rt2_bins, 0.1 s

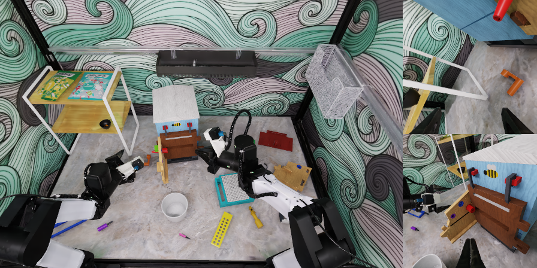R 349 -50 231, 45 86 -22, 85 -49 -19, 0. L 385 235 128, 94 -17 -29, -34 -46 -82, 72. Camera -124 -68 885, 65 1 -76, 1 -100 0

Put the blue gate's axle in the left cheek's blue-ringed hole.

0 123 121 132 126 133 125 255 128 132 125 121 134 133 55
